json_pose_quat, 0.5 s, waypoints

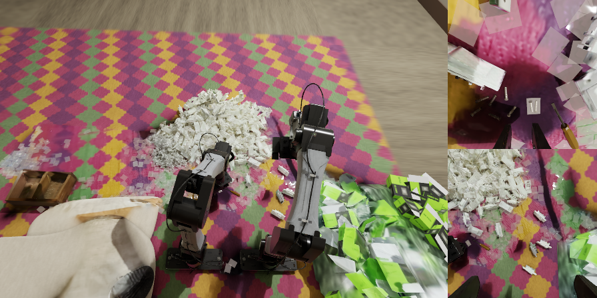R 277 -178 305, 46 0 -89, -2 -100 -1, 92. L 264 58 37, 2 -1 -100, 53 -85 2, 21. Camera -187 47 986, 57 -1 -82, 1 -100 2
{"right": {"position": [0.277, -0.178, 0.305], "rotation": [0.004, -0.972, 0.012, -0.235], "gripper": 0.092}, "left": {"position": [0.264, 0.058, 0.037], "rotation": [0.008, 0.961, 0.277, 0.009], "gripper": 0.021}}

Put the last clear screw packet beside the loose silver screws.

{"right": {"rotation": [0.004, -0.972, 0.012, -0.236]}, "left": {"position": [0.275, 0.051, 0.043], "rotation": [0.016, 0.951, 0.309, 0.019]}}
